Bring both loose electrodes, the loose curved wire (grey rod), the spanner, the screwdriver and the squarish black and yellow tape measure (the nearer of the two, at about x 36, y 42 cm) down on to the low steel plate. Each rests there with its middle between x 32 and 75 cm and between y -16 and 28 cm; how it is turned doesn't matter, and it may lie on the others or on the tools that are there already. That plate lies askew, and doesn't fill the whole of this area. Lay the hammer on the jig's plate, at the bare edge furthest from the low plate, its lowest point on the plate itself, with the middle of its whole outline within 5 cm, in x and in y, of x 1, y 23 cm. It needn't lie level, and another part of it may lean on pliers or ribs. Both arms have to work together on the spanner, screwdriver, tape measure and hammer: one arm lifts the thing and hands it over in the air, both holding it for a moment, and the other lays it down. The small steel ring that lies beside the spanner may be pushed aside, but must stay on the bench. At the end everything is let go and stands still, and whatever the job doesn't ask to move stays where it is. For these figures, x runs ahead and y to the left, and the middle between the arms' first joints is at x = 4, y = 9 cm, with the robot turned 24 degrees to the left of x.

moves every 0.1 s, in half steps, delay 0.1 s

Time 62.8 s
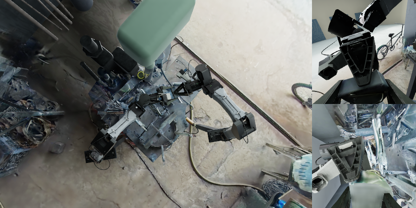C587 R530762280409520464522597497046 L533759280596505528527516405067

R498512502500500498494 L500496500
R498512502500500498504
R498510502
R498510502
R498510502
R498510502
R498510502
R498510502
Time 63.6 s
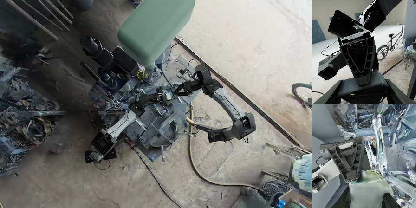C587 R530761280409519464522598498046 L533759280596505528527517405067

R498508502
R498508502
R498508500
R498508500
R498508500
R498508500
R498508500
R498508500
R498508500498502498490
R498508500
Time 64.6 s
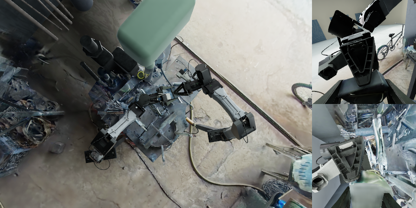C587 R530762280409519464522598498046 L533759280596505528527517405067

R500508500
R500508500
R500508500
R500508500
R500508500
R500508500
R500508500
R500508500
R500508500
R500508500
R500508500
R500510500
R500508500
R500510500
R498508500
R500508500
R500510500498502498526
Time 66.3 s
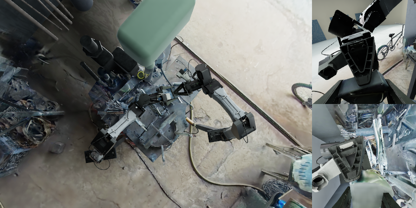C587 R530761280409519464521598498045 L532759280596505528527517405067

R500510500498502498526
R500508500498502498516
R500504498 L500516500
R500504498 L500514500
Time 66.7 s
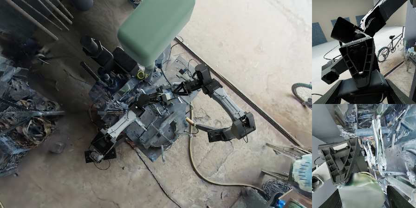C587 R529762281409519464522598498070 L533757281596502529528518406067

L500512500
R496500496 L500508500
R490498495 L500506500
R489498493 L500504500
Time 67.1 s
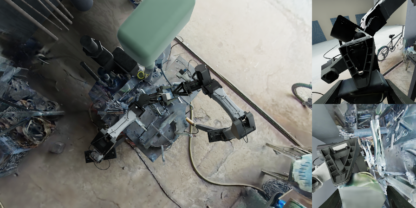C587 R529763280409520465522597498070 L533758280596504528527517405067

R489498493
R494496495496500500490
R498494498498500500490
R500494498498500500468
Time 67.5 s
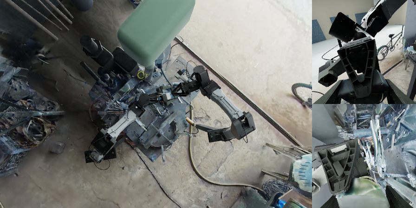C587 R527764280409520464522597497064 L533759280596505528527516405067

R500496498498500500472
R500498500500500498480 L498494500
R500498500500500498480 L498494500
R500496500500500498480 L500494500
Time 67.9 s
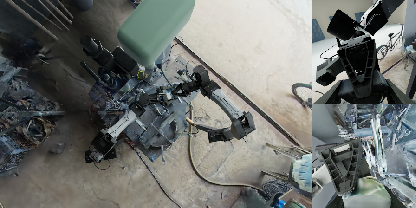C587 R527763279409520464522598497055 L533760280596505528527516405067

L500496500
hold
hold
hold
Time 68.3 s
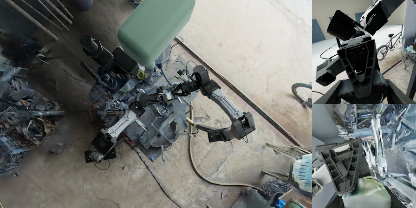C587 R527763279409520464522597498055 L533759280596505528527516405067

hold
hold
L498500500502500498526
L498500500500500500526
L498508498498500502519
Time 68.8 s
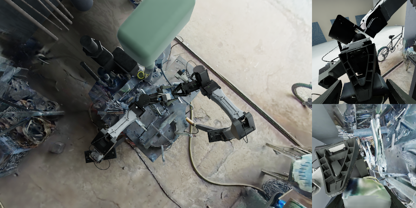C587 R527764280409522465525597497055 L533756280596500528528519406081

R502482498501496508490 L500540500487500511500
R504476496501496510490 L482546498487500511500
R504476496501496510490 L464538499489498507500
R522488504501498506490 L451532491491498507493
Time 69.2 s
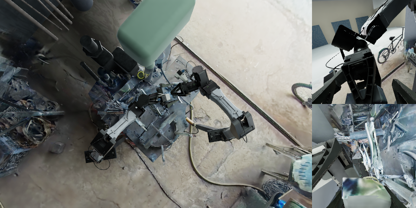C587 R526766280409524466526596497055 L532755280596501528528519406091

R537500515504500500490 L443524489493498505493
R546542528515504489490 L435520466493496509475
R546570548532506485490 L429522445491492513478
R544610562545504472490 L407524417490490519469
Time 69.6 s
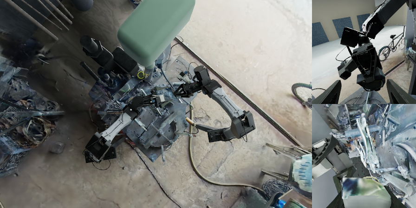C587 R533772280411529465534594491055 L522755275595504530529518406064

R550640569550504460490 L389528401490488521479
R556654571553500453490 L378536390490492521470
R564660570553496447490 L374542388492496519479
R568666565547490442490 L372560390492498519474
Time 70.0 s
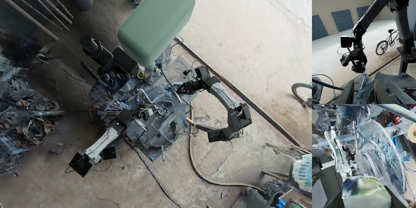C587 R540793286418550471551586503055 L506754258594512533530518406028

R573668563546488438490 L372572390492502517483
R573670559544484436490 L377592392492506517489
R573668561544480434490 L381606395490510517500
R571668559542476434490 L404632425486508523500
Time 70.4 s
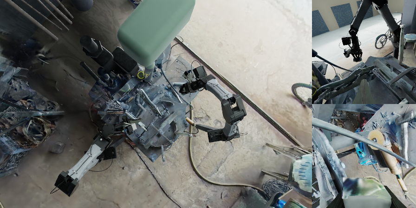C587 R551823291443579477576561522055 L480762239592519535531520407000

R567670556540472433490 L426648451484506525500
R564670552538468435490 L441674483481500530500
R554672547538466437490 L444692497479492534500
R545670538536464441490 L451684506481490534500
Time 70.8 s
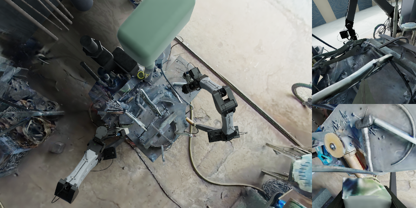C587 R560852297472595485586532540055 L469782236588532535530520407000

R541666534531462443490 L453672508481488532500
R531644529527466450490 L459642504483488529500
R522626528526470458490 L464622499484488525500
R514590527523478470490 L473584489486492517500
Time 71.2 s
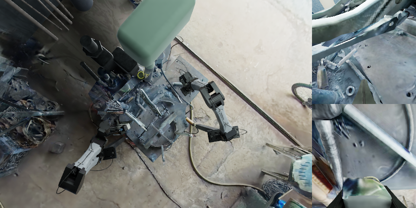C587 R564878297496600491582508556055 L465801239582543539533521408000

R506564527520484476490 L477562484485494513500
R506534525516490483490 L482546482485496509500
R504516524513492489490 L484542482485496507500
R504506522511494491519 L484542480485498507500
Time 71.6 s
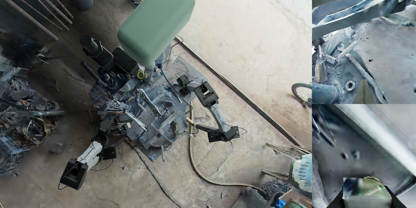C587 R565886298503600495580500561055 L464803240580545540534522408000

R504504520509494493519 L486542481485498507500
R504504518509496493515 L490534483488498505500
R505506514507496493500 L493520487492498503500
R505506511505496494500 L497510494
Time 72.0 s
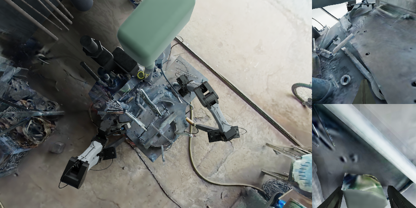C587 R564885299504600498579498561073 L462807238578549538534518408000

R506506505502496496500 L498504496
R504506498
R502504498
hold
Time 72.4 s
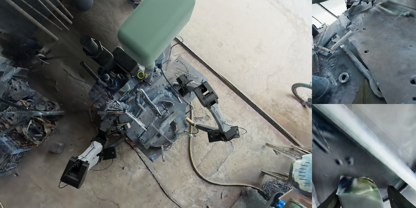C587 R565886300507600499578495563073 L462808237578550538534517408000

hold
hold
R498484500 L508502501
R496468500 L516506501500504500500
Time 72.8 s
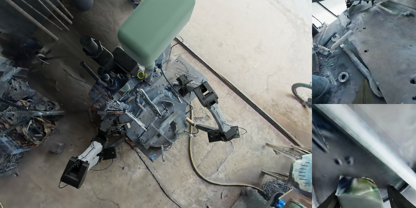C587 R565886300507600499578495563073 L462808237577550538535517408000

R496450502 L518514504
R494434501502500504500 L520516506
R487402511506490521500 L516514505
R482378520511478535500 L514514505
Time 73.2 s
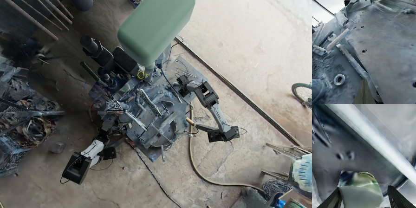C587 R566882299506600499577495564073 L464811237578551537533516407000

R472346526518460550492 L508510503
R466324525521444558492 L506506501
R461314514527432557485 L504502502
R451314506533422555489 L504500500
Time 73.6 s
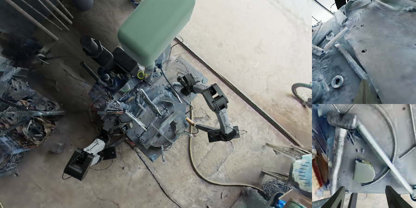C587 R561858303481598510560504580061 L465812238578551537534516407000

R441324491538416550484 L504500500
R433334482540412544489 L504500500
R428346475545412538484
R422352471549412537489
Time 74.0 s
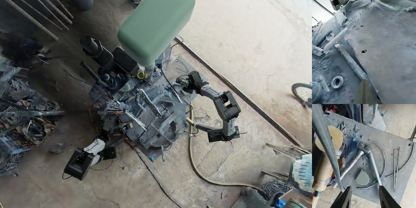C587 R551833304455588517523494597040 L465812238578550537534517407000

R415362466555412533484
R406370457557412531488
R398384452560414530489
R392392456564418528495
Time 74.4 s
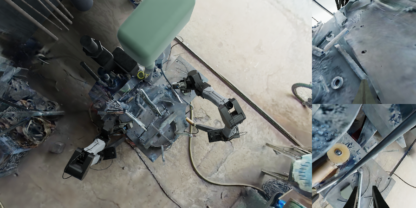C587 R537816301436575517485466593021 L465812238578550537534517407000

R379402463568420528500
R368404470570422530500
R358424473570424528500
R356460469566426524500
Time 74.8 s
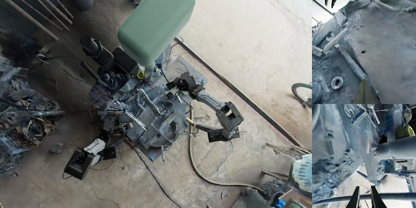C587 R515802298420558514461431561019 L465812238578550537534517407000

R369496466555434517500
R378508469549442515500
R406504477537456511500
R429500481527466511500
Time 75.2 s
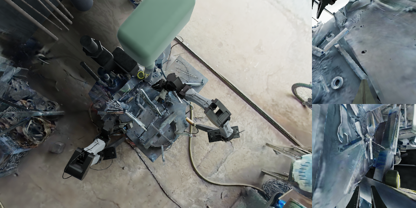C587 R493805294414551503452417527019 L465812238578550537534517407000

R461494486513478507500
R483492490505486507500
R495490491500492504500
R497490492498494504500
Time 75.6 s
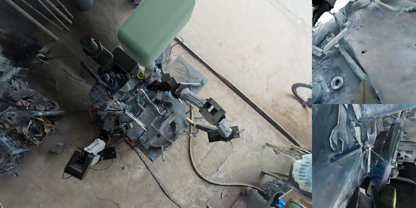C587 R489805294413549501452414517019 L465812238578550537534517407000

R497490494498494504500
R497490494498494504500
R499492494498496504500
R500496496
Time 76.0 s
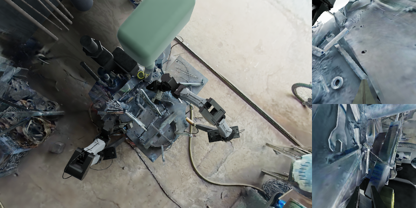C587 R488804293412548499453414517019 L465812238578550537534517407000

hold
hold
hold
hold
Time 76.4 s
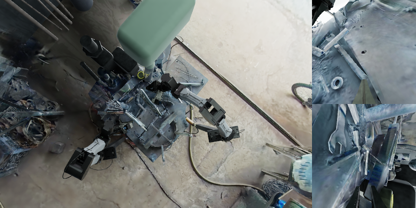C587 R488804293412547498453413516019 L465812238578550537533517407000

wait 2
L496512498498500500500
L492522495494498501500
L485532491489496507500
L477542486485492513500
L468542495487488515500
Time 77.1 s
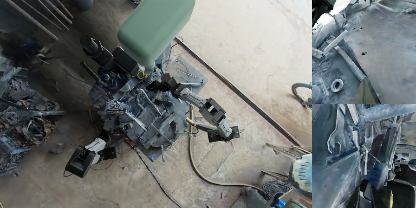C587 R488804293412547498453413517019 L466812238579549537533517407000

L460542502489486515500
L455542506489486515500
L451540510489486515500
L444540515493486515500
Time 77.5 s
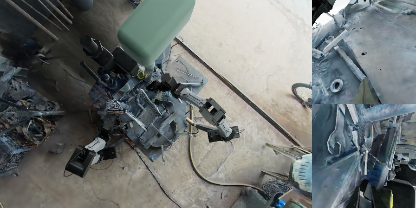C587 R488804293412547498453413517019 L465812238580549534531514406000

L438540520494484518500
L438540522496484518500
L442536523498484518500
L454522522503488512500
